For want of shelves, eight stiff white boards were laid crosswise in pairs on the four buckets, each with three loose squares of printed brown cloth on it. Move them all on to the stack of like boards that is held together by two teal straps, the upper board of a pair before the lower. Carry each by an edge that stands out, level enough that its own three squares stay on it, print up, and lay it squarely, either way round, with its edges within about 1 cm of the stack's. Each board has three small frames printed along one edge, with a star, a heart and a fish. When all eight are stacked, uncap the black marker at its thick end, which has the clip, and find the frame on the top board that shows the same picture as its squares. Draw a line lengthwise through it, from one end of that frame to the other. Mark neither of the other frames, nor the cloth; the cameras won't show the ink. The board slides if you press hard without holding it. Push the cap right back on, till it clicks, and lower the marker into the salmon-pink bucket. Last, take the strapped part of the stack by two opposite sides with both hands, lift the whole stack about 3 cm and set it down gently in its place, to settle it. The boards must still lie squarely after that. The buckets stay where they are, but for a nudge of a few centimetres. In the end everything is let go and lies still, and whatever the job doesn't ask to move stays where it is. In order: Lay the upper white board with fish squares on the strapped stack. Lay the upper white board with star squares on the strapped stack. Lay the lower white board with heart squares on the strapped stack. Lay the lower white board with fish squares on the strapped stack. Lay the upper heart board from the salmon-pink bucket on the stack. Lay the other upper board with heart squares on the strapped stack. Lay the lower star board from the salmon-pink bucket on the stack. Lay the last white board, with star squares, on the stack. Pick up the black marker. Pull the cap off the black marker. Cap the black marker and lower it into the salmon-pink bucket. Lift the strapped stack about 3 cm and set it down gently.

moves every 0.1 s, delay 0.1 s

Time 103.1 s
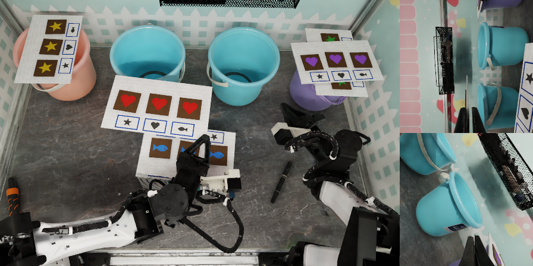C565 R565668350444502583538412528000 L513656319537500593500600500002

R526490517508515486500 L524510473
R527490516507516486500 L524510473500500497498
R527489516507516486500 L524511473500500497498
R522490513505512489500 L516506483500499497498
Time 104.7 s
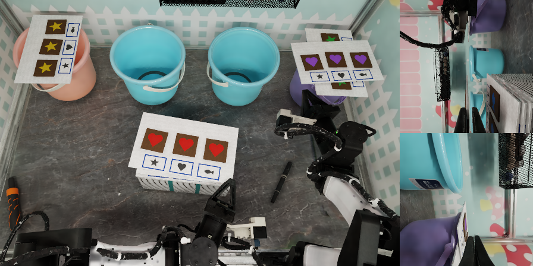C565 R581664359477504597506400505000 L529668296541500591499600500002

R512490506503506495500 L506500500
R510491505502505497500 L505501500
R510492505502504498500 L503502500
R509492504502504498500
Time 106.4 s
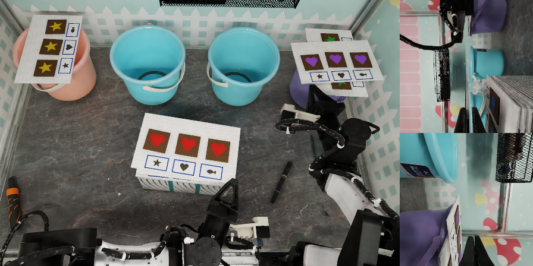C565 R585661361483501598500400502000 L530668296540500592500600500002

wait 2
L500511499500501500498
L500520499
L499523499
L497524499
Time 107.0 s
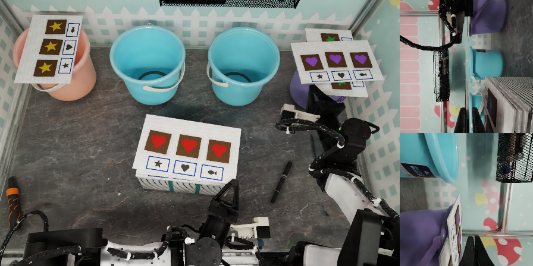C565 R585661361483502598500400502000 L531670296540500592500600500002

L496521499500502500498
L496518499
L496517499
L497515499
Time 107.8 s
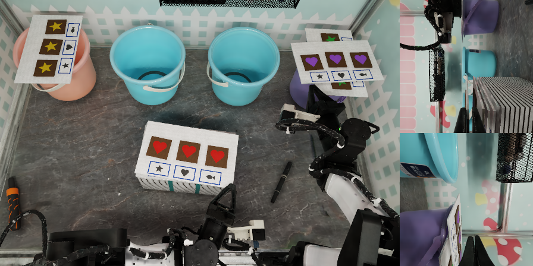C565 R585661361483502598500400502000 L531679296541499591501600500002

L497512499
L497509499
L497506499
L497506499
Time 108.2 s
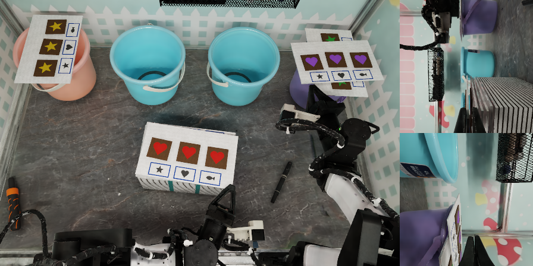C565 R585661361483502598500400502000 L531681296541499591502600500002

L497507499
L497506499
L499503500
hold
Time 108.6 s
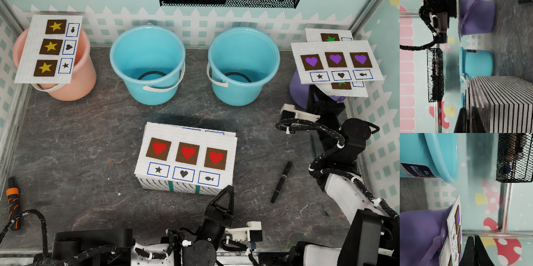C565 R585661361483502598500400502000 L530682295541500591500600500002

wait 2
R500504503500500500540 L500501500500500500518
R499508505500500500540 L500501500500500500518
R499517511501500500530 L500501492500500500514
R498522515502500500506 L500500485
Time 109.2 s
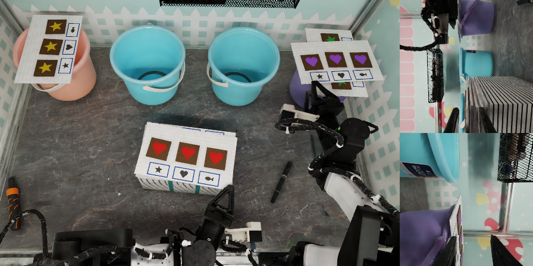C565 R585663362483502598500400502040 L530682295542500591500600501019

R499521519 L499501478
R497514520504500500500 L497500477
R496500515506500499500 L495500486500496500500
R496489516507501499500 L494500495489496479500
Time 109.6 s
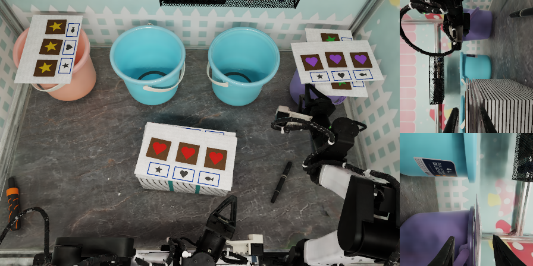C565 R585675367482505598501400506044 L531682288545500589500600500019

R496484517506501499500 L495500501480496460500
R497487515505501499500 L496500502481497461500
R498492513503501500500 L497500502477498452500
R498496510 L497500502472498443500
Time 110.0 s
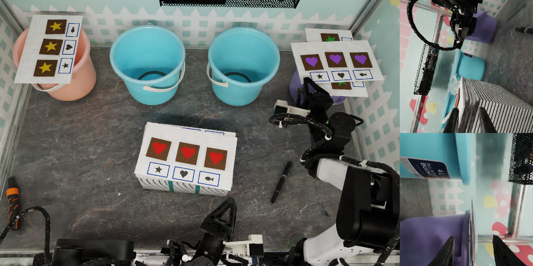C565 R584672371482501598500400501044 L531682287544500590529595486019

R498496508 L497500502467498432500
R498495506 L497500501465499427500
R498495504 L496500505473498444500
R498496504 L495500507482496462500
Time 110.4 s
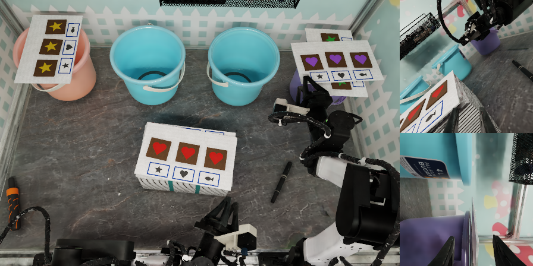C565 R584673372482501598500400501044 L531682287544499590576555464019

R498496504 L494500510489496478500
R498496504 L494501511493495486500
R499496504 L493500513495495490500
R500497502 L493501512496495493500
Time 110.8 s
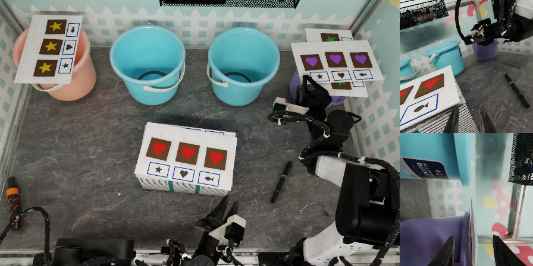C565 R584672373483500598500400500044 L530682288543499590587528459019

R500498501 L495500508498496496500
L496500506499496499500
L496500504500497500500
L496501504500497500500
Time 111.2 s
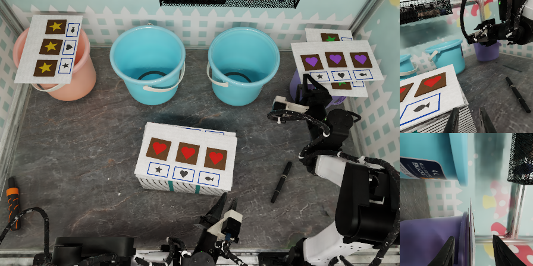C565 R584671373483500599500400500044 L529682290541499591589523460019

L496501504500497501500
L496501504500497501500
L497501504500497501500
L498501503
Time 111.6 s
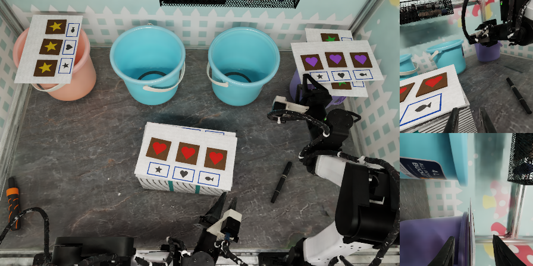C565 R584671373483500599500400500044 L529682290541499591589522461019

L499501502
hold
hold
hold
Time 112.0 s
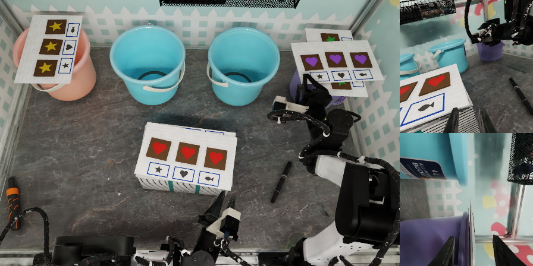C565 R584671373483500599500400500044 L528682291539499592590522462019

hold
hold
hold
hold
hold
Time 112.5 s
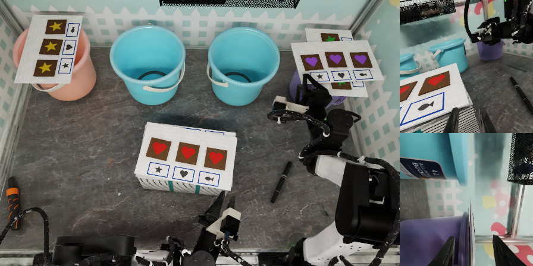C565 R584671373483500599500400500044 L528682291539499592590523463019

R498500500 L501499500500500500481
R496500500 L501499500500500500481
R496500500 L498499505500499500493
L496500509500498500500
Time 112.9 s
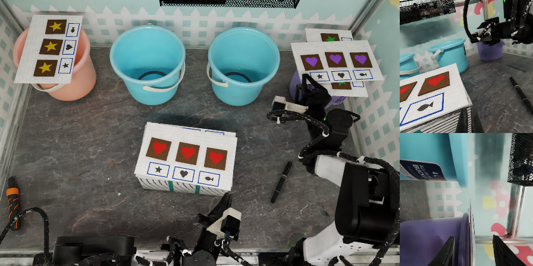C565 R583671373483500598500400500044 L528682291539499592590523463000

L495500510500497500500
L495500508
L496499506500498500500
L496500506
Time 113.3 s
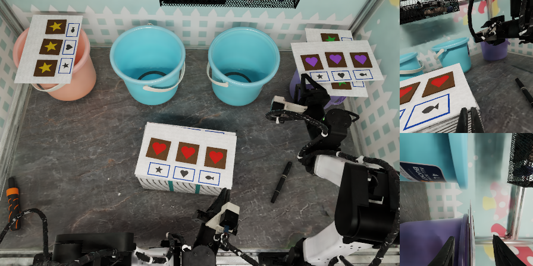C565 R583671374483500598500400500044 L527682294536499593591523465000

L496499508500497500500
L495499508
L496499506
L498499503
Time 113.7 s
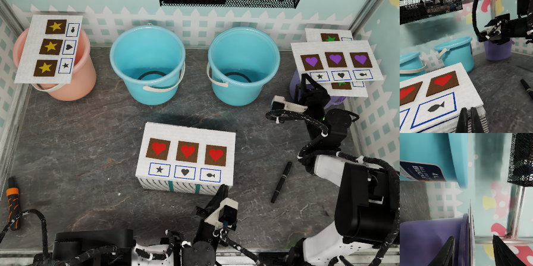C565 R583671374483500599500400500044 L526682296534499594592523467000

hold
hold
hold
R500500499500500500460 L498500496500499500500
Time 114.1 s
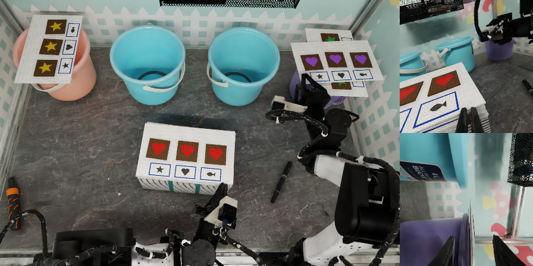C565 R583671374483500599500400500044 L526682297533499594592523468000

R500500499500500500460 L498500492
R500500499500500500476 L496492487500498500500
L495484484500497500500
L490471491500496502500
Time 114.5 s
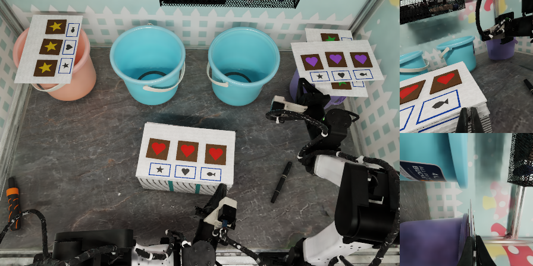C565 R583671374483500599500400500003 L525683296531500595592524470000

L484458502501495503500
L483455509502495503500
L480460516502494506500
L478468521502493511500
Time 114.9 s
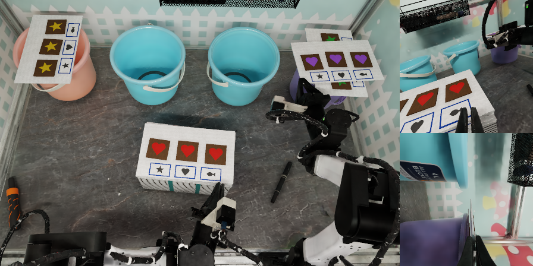C565 R583671374483500599500400500003 L522672296528499596593526473000

L475470524502493513500
L481474518502495510500
L481473517502495510500
L480473518502495511500
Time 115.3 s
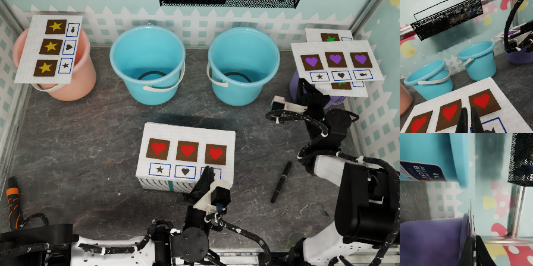C565 R583672373483500599500400500003 L514665303520500598592535481000

L475469522502495513500
L480471517502496509500
L479473516502497509500
L478477518502497511500
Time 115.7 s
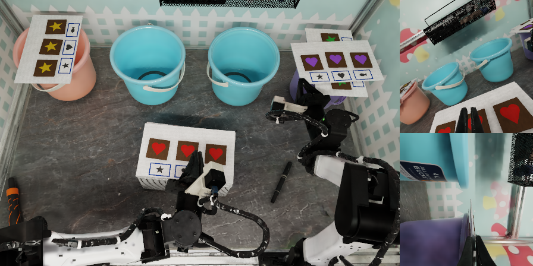C565 R583672373483500599500400500003 L507658310512501599589545489000

L472476523502495513500
L477478517501496510500
L477482516501497510500
L475485518501497512500
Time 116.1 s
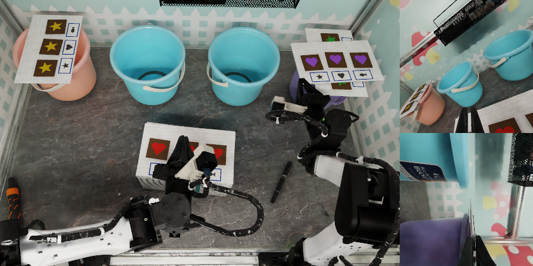C565 R583672373483500599500400500003 L499653317505501600583555495000

L468486523501495513500
L474488517501496510500
L474492514500497511500
L472496515500497513500
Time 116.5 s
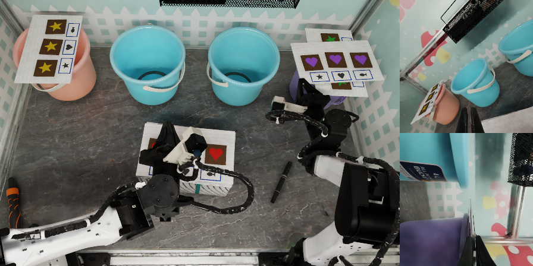C565 R583672373483500599500400500003 L490650324497501600577564502000

L465497520500495514500
L471497515500496511500
L472497513499497511500
L471497513499497512500
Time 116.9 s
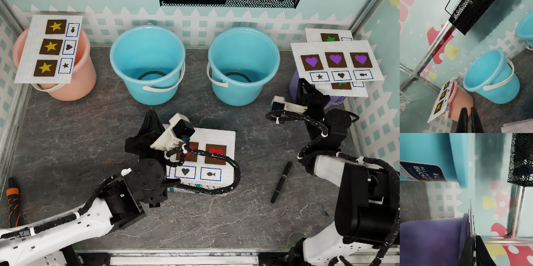C565 R583672373483500599500400500003 L479649331489501599568573506000

L464497517499496514500
L471498513499497511500
L472498511499497511500
L471497511498497512500
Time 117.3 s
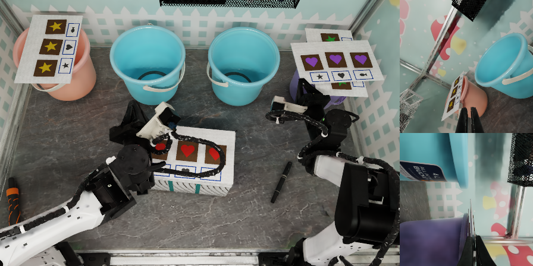C565 R583672373483500599500400500003 L469650337482502598558581509000

L464497514498496513500
L471496510499497510500
L472498508499498511500
L471499509498497512500
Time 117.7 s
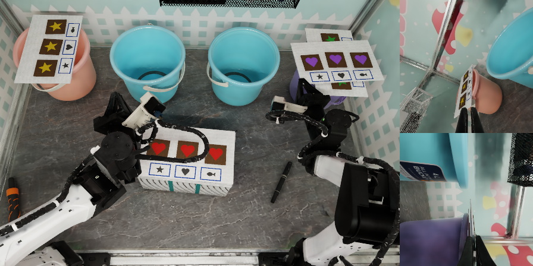C565 R583672373483500599500400500003 L457650342474502597547587511000

L464499512498496513500
L472495508499497509500
L474498507499498510500
L472500507498498510500
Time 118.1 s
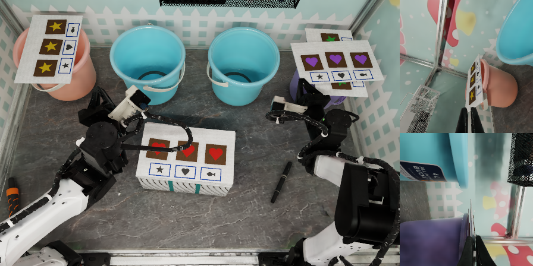C565 R583672373483500599500400500003 L447651346467503594537593510000

L464503510498496512500
L472500507499497509500
L475503507499497509500
L475507508498498510500
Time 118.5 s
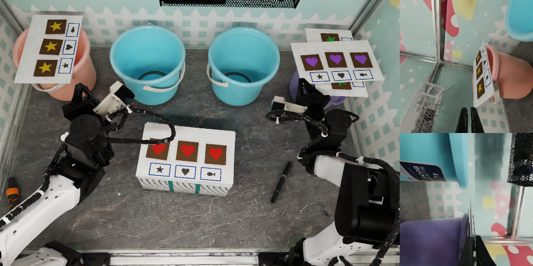C565 R583672373483500599500400500003 L434653349460504592525597507000

L468512510497496512500
L473509507498497510500
L479505506499498509500
L482502505500499508500
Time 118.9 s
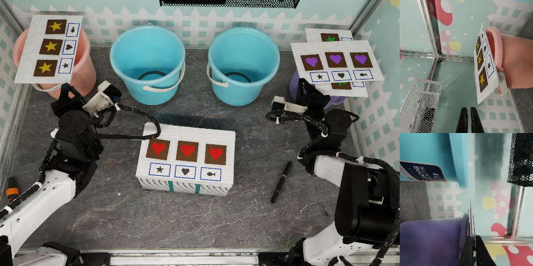C565 R583672373483500599500400500003 L424658352454505588514599501000

L480503505501498507500
L481504504500498507500
L487502503501499505500
L492499502502500504500
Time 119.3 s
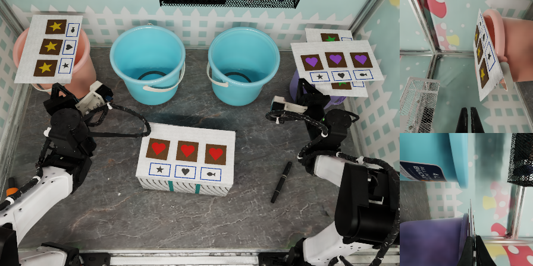C565 R583672373483500599500400500003 L417660354450505586507600498000

L494498502502501503500
L494499501502501503500
L494500501502500503500
L494500501502500503500
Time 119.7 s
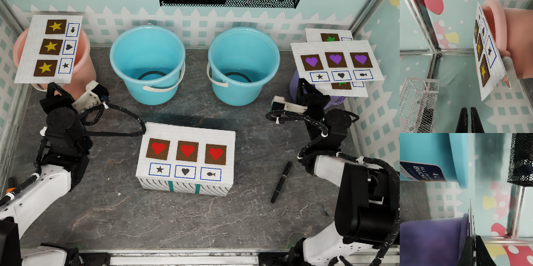C565 R583672373483500599500400500003 L413661355448504585502600497000

L494500501
L495499500502501502500
L498498499
L501497499503501501500
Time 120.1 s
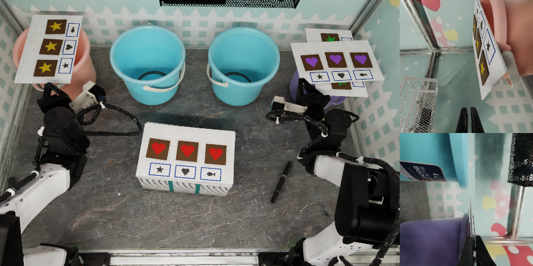C565 R583672373483500599500400500003 L411662355447504585500600495000

L503497499503501500500
L502497499503501500500
L502497499
L502497499
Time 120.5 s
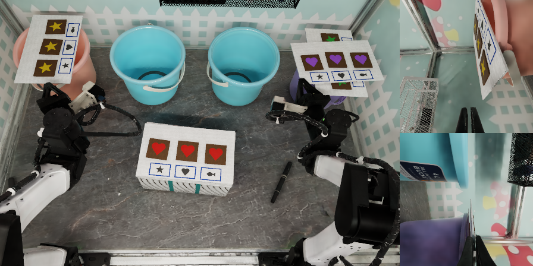C565 R583672373483500599500400500003 L411662355447503585499600496000

L502498500
hold
hold
hold
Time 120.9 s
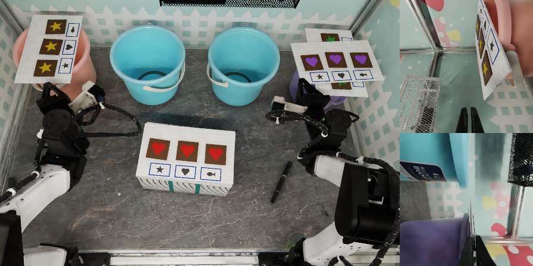C565 R583672373483500599500400500003 L411661355447501585499600498000

hold
R499494500
R499489499
R493477496502500500499
R487467494
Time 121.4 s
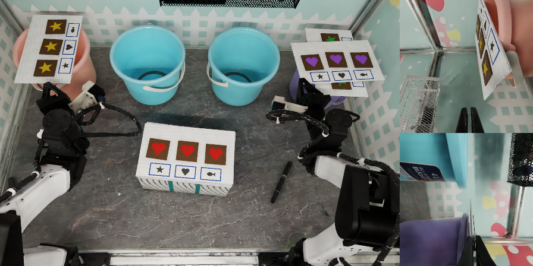C565 R583670373483500599500400500003 L411661355447501585499600498000

R474464491
R464465489501501500499
R460478490
R462491492498504501499
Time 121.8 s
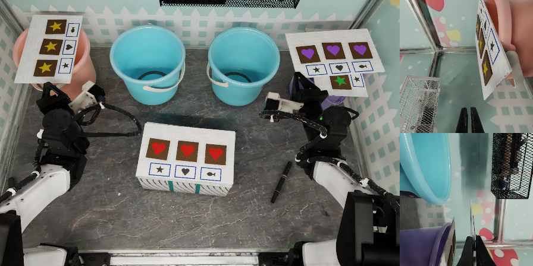C565 R572657368480495598500400495003 L411661355447501585499600498000

R467501494497506501499
R469506494496507501499
R469506492497507501499
R468506490498507501499
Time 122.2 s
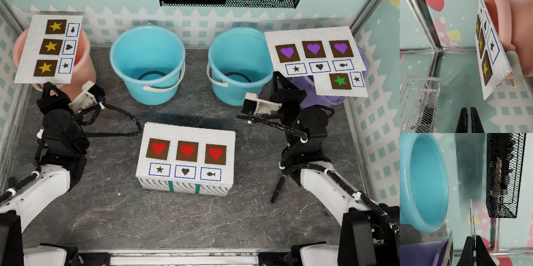C565 R559655366479496598501400496003 L411661355447501585499600498000

R480506493498507500499
R481506492498507500499
R479505490499507500499
R469504487499506501499
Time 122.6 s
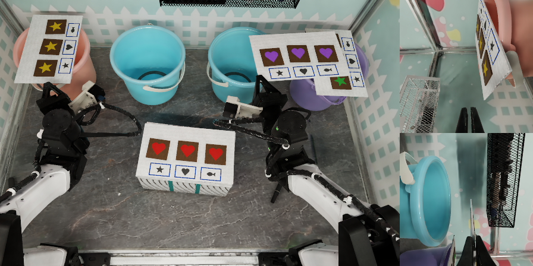C565 R546655362481497598501400497003 L411661355447501585499600498000

R476503490499505500499
R480503490499506500499
R479503490499507500499
R470502487499506501499
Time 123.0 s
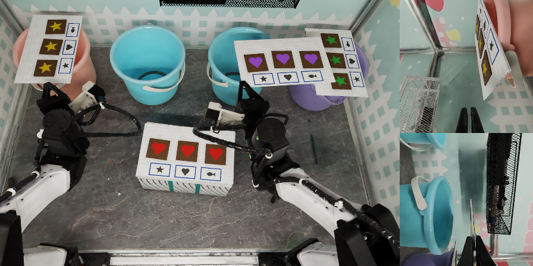C565 R536655357482498598502400498003 L411661355447501585499600498000

R475502490500505501499
R478501492500506501499
R477502491499507501499
R467500487500506501499
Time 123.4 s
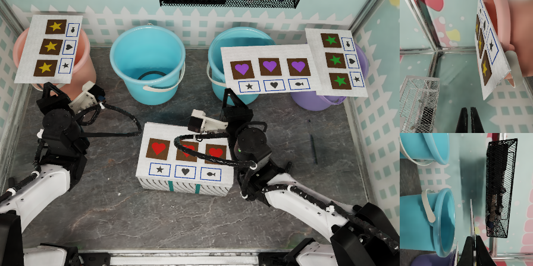C565 R527656352483498598502400498003 L411662355447502585499600498000

R474500490500505501499
R477503490499506500499
R477503488499506500499
R468502483499505501499
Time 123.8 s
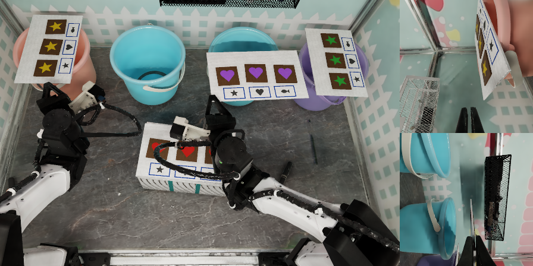C565 R516655346484498599502400498003 L411662355447502585499600498000

R474503487499504500499
R477505487499506500499
R477506485498506500499
R469505480498505500499
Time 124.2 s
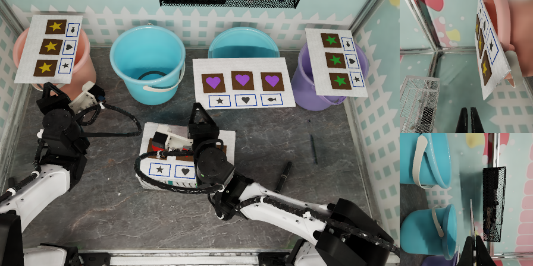C565 R506654340485497599503400498003 L411662355447502585499600498000

R475505484499504499499
R478506484499505499499
R477507482499506499499
R469506476499505499499
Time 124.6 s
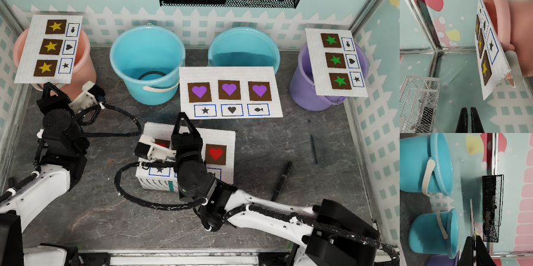C565 R497654333486498599504400498003 L411662355447502585499600498000

R476505482499504499499
R479508481498505499499
R479509479498506498499
R472511473498505498499
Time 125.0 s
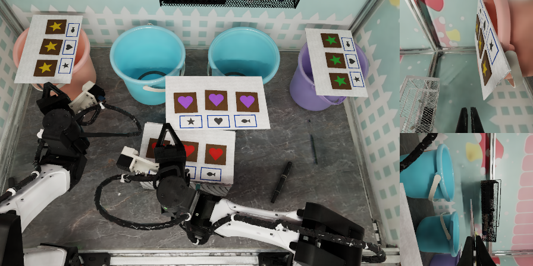C565 R490654326486498599505400498003 L411662355447502585499600498000

R477512479499504498499
R481517480499504497499
R482520479499505497499
R477520474499505498499
